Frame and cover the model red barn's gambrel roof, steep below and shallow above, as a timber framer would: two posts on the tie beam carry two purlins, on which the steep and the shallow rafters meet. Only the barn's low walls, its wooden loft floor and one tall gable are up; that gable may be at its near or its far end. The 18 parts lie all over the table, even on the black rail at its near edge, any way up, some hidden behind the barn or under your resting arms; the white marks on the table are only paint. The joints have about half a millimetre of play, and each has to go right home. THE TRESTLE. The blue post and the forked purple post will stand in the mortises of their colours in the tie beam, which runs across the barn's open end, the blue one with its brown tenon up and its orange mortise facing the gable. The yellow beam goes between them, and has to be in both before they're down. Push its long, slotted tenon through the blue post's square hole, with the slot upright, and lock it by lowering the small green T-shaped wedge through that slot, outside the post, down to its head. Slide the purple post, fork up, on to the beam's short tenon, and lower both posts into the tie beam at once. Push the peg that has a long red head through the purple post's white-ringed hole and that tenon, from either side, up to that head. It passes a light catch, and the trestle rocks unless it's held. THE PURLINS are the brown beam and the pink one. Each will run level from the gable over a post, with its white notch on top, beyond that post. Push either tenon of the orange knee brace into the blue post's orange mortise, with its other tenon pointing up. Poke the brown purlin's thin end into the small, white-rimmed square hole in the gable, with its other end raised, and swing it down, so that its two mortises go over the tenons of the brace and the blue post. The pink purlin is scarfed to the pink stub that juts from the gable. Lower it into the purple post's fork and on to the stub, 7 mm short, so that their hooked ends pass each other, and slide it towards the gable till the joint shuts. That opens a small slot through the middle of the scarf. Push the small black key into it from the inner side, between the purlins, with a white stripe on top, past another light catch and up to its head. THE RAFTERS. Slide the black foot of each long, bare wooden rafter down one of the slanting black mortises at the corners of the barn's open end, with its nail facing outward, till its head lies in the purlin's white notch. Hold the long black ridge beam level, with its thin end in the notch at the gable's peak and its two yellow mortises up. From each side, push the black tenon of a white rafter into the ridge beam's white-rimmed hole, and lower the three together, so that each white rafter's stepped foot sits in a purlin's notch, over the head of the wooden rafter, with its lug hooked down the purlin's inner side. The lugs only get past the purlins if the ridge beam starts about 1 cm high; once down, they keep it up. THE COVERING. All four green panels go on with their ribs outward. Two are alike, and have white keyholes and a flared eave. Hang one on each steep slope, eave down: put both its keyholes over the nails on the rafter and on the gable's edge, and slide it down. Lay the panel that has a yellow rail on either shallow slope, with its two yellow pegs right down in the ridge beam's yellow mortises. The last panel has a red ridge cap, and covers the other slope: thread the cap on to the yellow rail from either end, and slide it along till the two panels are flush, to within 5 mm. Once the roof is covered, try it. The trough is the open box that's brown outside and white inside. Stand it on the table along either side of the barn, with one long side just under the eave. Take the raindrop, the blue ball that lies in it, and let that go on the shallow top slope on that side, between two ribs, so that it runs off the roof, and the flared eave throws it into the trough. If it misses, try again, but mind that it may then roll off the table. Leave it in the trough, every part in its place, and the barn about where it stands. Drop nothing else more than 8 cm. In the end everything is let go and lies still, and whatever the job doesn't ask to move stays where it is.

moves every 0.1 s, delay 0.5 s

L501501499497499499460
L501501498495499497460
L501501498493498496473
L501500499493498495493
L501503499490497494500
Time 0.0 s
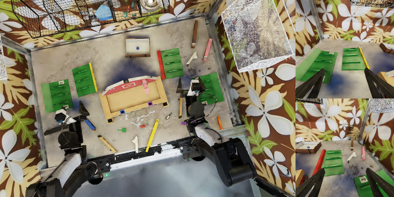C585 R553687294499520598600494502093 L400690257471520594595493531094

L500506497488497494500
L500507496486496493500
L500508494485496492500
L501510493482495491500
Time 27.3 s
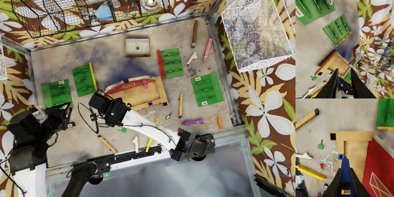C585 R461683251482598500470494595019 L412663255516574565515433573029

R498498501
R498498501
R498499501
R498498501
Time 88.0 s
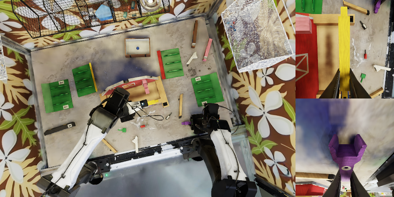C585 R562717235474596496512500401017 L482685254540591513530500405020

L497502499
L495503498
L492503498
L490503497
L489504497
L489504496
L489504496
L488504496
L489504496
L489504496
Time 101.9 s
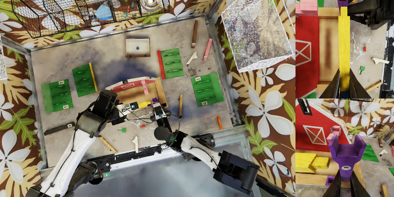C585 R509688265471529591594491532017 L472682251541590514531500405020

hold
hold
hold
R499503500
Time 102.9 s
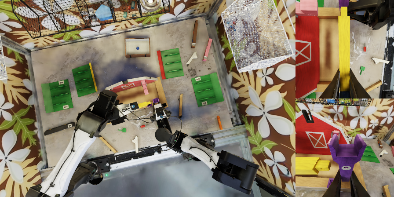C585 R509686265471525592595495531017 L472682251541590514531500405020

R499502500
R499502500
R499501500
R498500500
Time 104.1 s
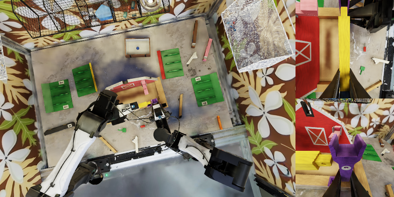C585 R508690264471525592595494531017 L472682251541590514531500405020

R496497501
R496496502
R496496502
R496496502
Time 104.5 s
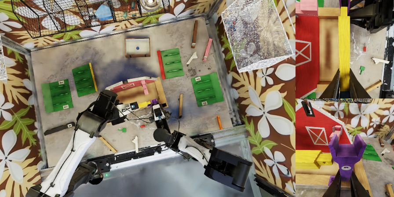C585 R508690264471526592595494531017 L472682251541590514531500405020

R496496502
R497496502
R498497501
hold
hold
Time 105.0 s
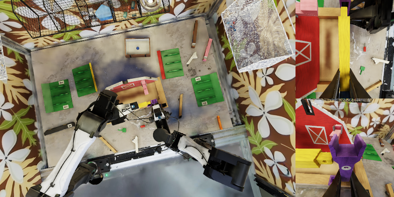C585 R508690264471526592595494531017 L472682251541590514531500405020

hold
hold
R498500499
R496501498
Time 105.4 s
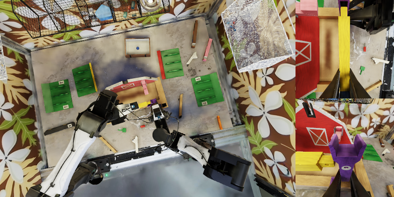C585 R507689264471525592595495531017 L472682251541590514531500405020

R495502497
R494503497
R497503498
R499502499
R499502499
R499502499
R499502499
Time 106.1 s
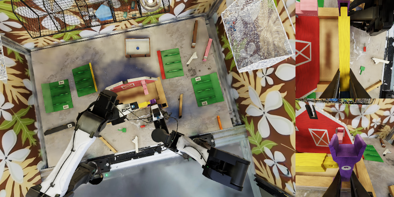C585 R505689264471525592595496531017 L472682251541590514531500405020

R499502499
R499502499
hold
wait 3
R498501499
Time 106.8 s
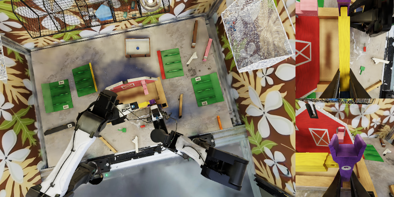C585 R505689263471525593595495531017 L472682251541590514531500405020

R496501498
R495501498
R494500498
R495500498
R495500499
R496501499
R495500499
R495500498499499500490
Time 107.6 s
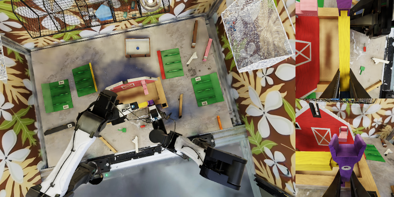C585 R503690263470525592595495532017 L472682251541590514531500405020

R492500496499497499490
R492500496499496500490
R492500496499496500490
R492500496499496500490
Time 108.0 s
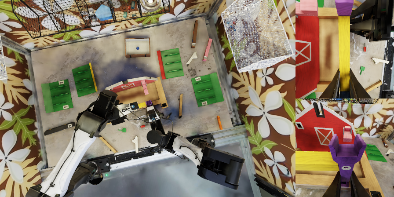C585 R501690262471525592595495532017 L472682251541590514531500405020

R492500496499496500490
R492500496499495500490
R492500496499495500490
R493500497499496500490
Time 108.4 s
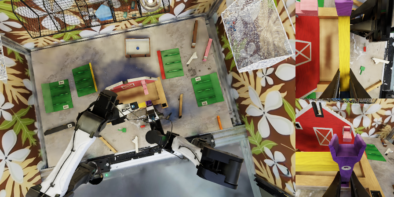C585 R501690262472525593595495530017 L472682251541590514531500405020

R493500497499496500490
R494500497499496500490
R500500500500500500490
hold
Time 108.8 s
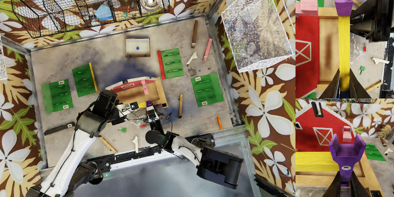C585 R501690262472525593595495530017 L472682251541590514531500405020

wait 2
R502499501
R504499502
R502499502
R500499501
R499500500
R499499499
R496500498500498501490
R493500497500497501490
R493500497500496501490
R493499497500496501490
R493499497500497501490
R493499497500497501490
R493499497500497501490
R493499497500497501490
R493499497500497501490
R493499497500497501490
R493499497500497501490
R496498497500499500490 L499499499499501499490
R499497496500501500490 L497499498
R501496496500503500490 L497499497499502499490
R502496497500503500490 L498499498
R502496498 L499499499
R503497500 L501500499
R503499500501502502490 L502501499
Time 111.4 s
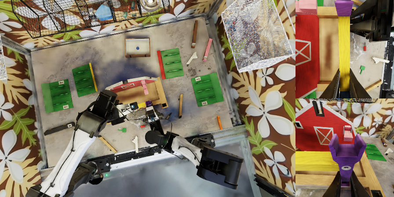C585 R500690262472526592595494530017 L472682251540591513531500405020

R503499500 L502501499
R503499500 L502501499
R503499501 L502501499
R503499500 L501501499
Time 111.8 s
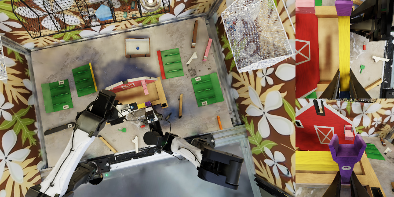C585 R500690261473527593595493529017 L471682251541591512529500404020

R503499500
R502499500
hold
hold
hold
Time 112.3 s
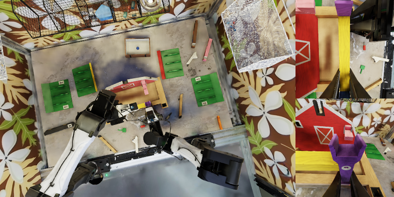C585 R500690261474526593596494529017 L472682251541590512529500404020

hold
hold
R501501501 L499501499
R501502501 L500502499
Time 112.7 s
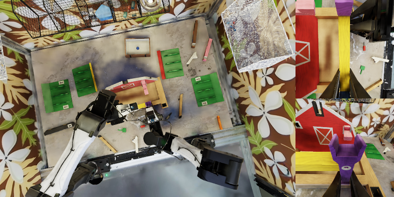C585 R501690261474526593596494528017 L472682251542590512529500404020

R502504501499501502490 L500502500499500503490
R503504502 L501501500499500504490
R503505502499501503490 L502501500499500505490
R503506502499501503490 L502501501499500505490
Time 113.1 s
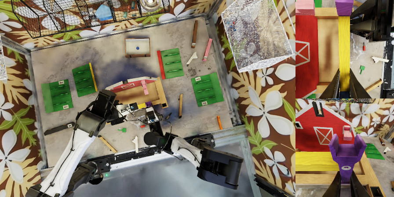C585 R501690261474526593596495528017 L472682251542590512529500404020

R502507503498500504490 L501502501498500505490
R503508503498500503490 L501503501498500505490
R502509503 L501505501498500504490
R502510502 L500507501498500504490
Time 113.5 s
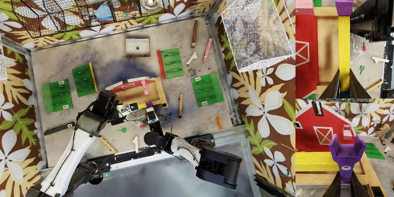C585 R501691260474525593596496528017 L472683251541590512529500404020

R502510502 L500508501499500503490
R502509502 L500508500
R502507502 L500506500
R502506502 L500505500
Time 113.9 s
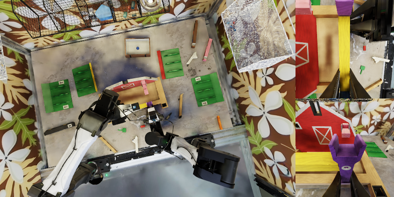C585 R501692260473525593596500528017 L473683251539591512528500404020

R502505502 L500504500
R502505502 L500504500
R502505502 L499504500
R502505502 L499504500
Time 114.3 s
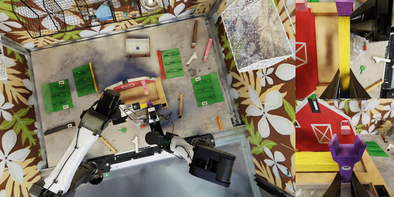C585 R501694260473525593596501528017 L473685251538592511528500404020

R502504502 L499503500
R502503502 L499503500
R502502502 L499502500
R502502502 L499502500
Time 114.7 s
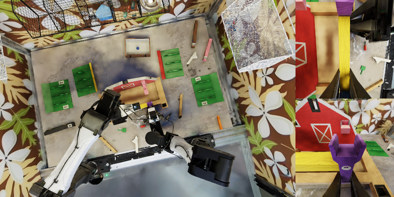C585 R501694260473525593596501528017 L473685251538592511528500404020

R501502501 L500502500
R501502500 L500502500
R501501501500501499490 L500501500
R502499502501501500490 L500500500500501500490
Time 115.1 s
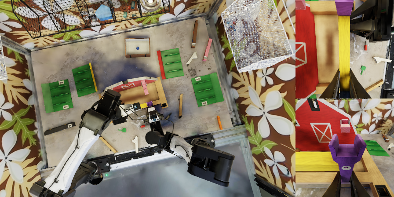C585 R501695261473525593596501528017 L473685251537592511529500404020

R502499502501501500514 L500500500500501500514
R502499502501501500513 L500500500500501500513
R502499502501501500511 L500500500500501500511
R506498503501503499500 L497498498
R507499503502504499500 L495497497
R507499502502504498500 L495497497
R507498502502504499500 L496497496
R506498502502504499500 L497497497
R506499502501504499500 L498496498
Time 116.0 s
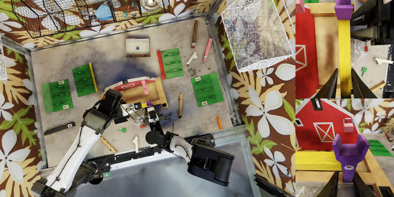C585 R500695260469526592595503531029 L474686252538592512528501404031

R505499501501503499500 L499496499
R503500501 L499496500
L500495501
L500495501
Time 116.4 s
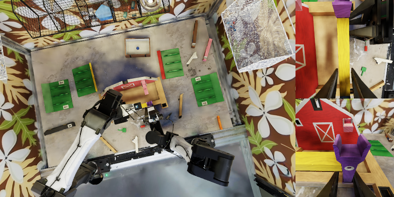C585 R500695261470526592595502531029 L474687251537592511527500404031

L500496501
L500497502
L500498502
hold
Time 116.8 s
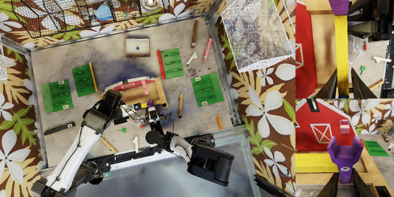C585 R501694261473524593596502528029 L474687250537593510527499404031

hold
hold
hold
hold
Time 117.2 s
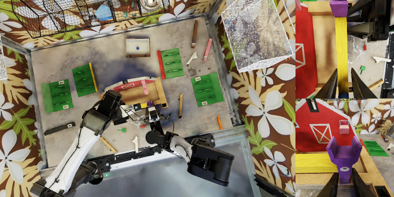C585 R501694261473524593596502527029 L474686250537592510527500404031

hold
R500498491500499500521 L496492500500499500510
R501496483500499500521 L491483500500499500510
R504493478500500501511 L488474498500499499506
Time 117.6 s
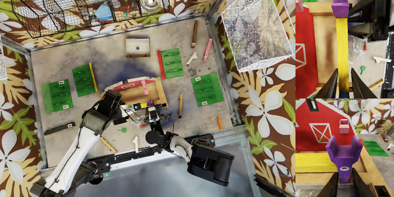C585 R502694261473525593596501527029 L474685251537592511527500404031

R507490477 L487469494
R514487480500500501500 L489466486
R519485482500499500500 L491466480499501499500
R523482487500494499500 L493466474499501497500
R523481490500489499500 L494466470499500494500
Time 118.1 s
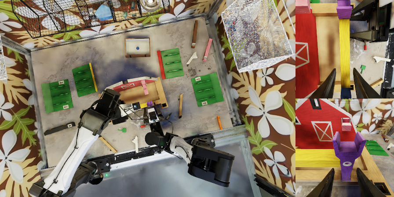C585 R501695258472525593596500529049 L472683252537592512528501404041

R518486492500488497500 L496471473499500494500
R511490493500484496500 L503481468499500489500
R507494494500482494500 L510492462500500485500
R505499495500484494500 L511502466499500487500
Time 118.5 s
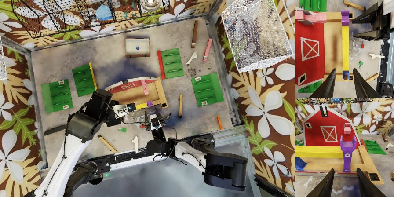C585 R503689252469525592595502532049 L469671250539591515529503404041

R502499493500483495500 L514514473499500486500
R500500492500481494500 L520525481500500485500
R500502493500484495500 L517528486499500488500
R499500493500483496500 L518529490500500488500
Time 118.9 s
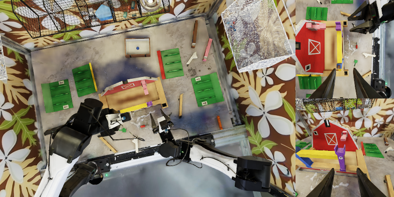C585 R510682250459523588591505541049 L468661241547587517528504404041

R498502492500482495500 L520528494503500487500
R499505493499484495500 L517527494502500490500
R498502492500484497500 L517530495502501490500
R496502491500483497500 L518530499503501489500
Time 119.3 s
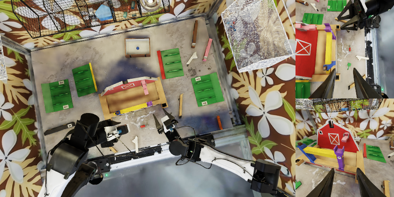C585 R513679250449522583585504552049 L470665230557580517528500404041

R496504492500485497500 L515527498502501491500
R496502491500485498500 L516530498502501492500
R495502490500484498500 L517530500503501491500
R496501492500487498500 L514528499502500493500
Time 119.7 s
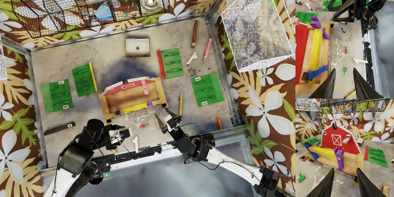C585 R515677251440522577579503561049 L473675226564575516528498404041

R495499492500486499500 L513528501501500494500
R494497491501484500500 L514525505501500494500
R496494493501484501500 L513530505501500495500
R495491492502483501500 L512532503500500496500
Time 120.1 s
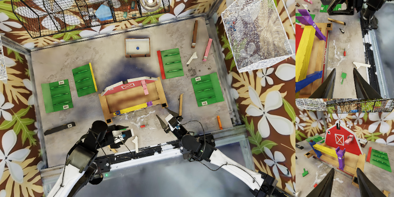C585 R515677251433523571573502568049 L476684225569571517526497404041

R493490491502480501500 L512530503500501496500
R492487490503479502500 L512528504501501496500
R492484492503477503500 L515527503501500496500
R490482491504475503500 L517525501501500497500
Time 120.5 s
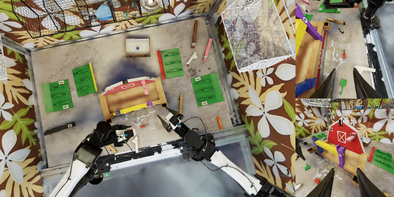C585 R516679251429527565567501574050 L478693225572567517526497403041

R490481492505473503500 L514517501
R488479491507471504500 L507510502
R488478493508468505500 L502506501
R488478494509467506500 L500508499
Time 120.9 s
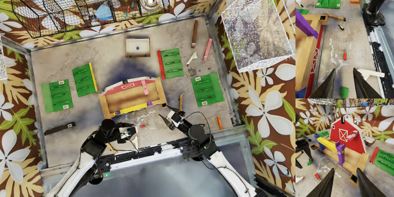C585 R518680253423529556559502580050 L481702226573566517525496403041

R489479496509465506500 L499509497
R489481496510464507500 L498510496
R490484495509467507500 L498510497
R491488493508470507500 L499507498
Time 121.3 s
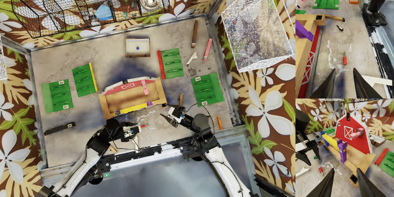C585 R518681254415533541545505589050 L485705227575564516523497403041

R493491491506475506500 L500503500
R495493491504479506500
R496494492503482506500
R496495492501484506500
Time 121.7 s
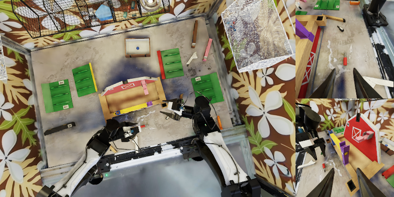C585 R516681258407532517520506598050 L485706227575563517524497403041

R495496493500485506500
R495495494499486506500
R494496495499487506500
R494496495498488506500
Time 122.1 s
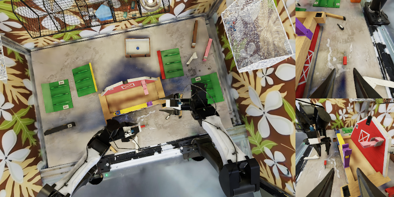C585 R514681259405531498498502600050 L485707227575564518525497403041

R493496495498490506500
R492495494498492506500
R492494494497493506500
R492494496497494506500
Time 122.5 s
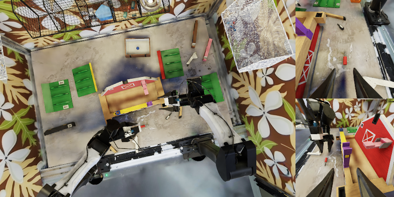C585 R513683261406532486485500599050 L485707227575564518525497403041

R492494499496495506500
R492494498496496506500
R493493497496496506500
R494491496496497506500
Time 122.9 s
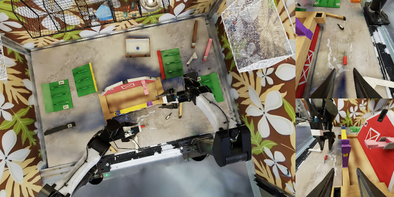C585 R512686263408532478477499597050 L485707227575564518525497403041

R495489496496498506500
R496489495495499506500
R496488495495499505500
R496488495495500505500
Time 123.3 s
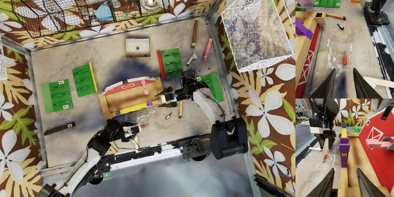C585 R510688264409532474472498596050 L485707227575564518525497403041

R496489496495500505500
R496490496496500505500
R497492497497500504500
R499495498498500502500
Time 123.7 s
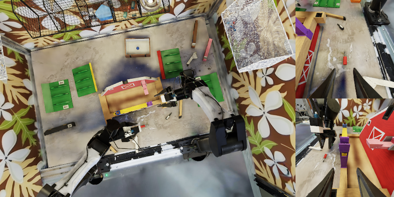C585 R510688264409532473471498596050 L485707227575564518525497403041

R500497499
hold
hold
hold
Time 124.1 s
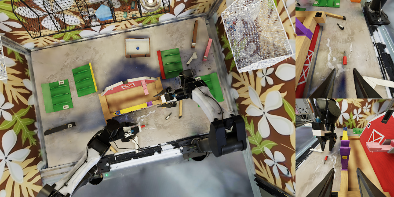C585 R509686263408528472470499596050 L485707227575564517525497403041

hold
L505507500
L510514500499501500500
L513518502
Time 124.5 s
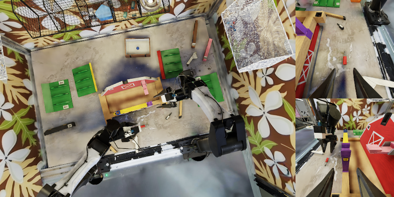C585 R509685263408526471471501596050 L485707227575564517525497403041

L512515505
L512508509503499498500
L512503510504499497500
L511501510504498497500
L511500511504498498500
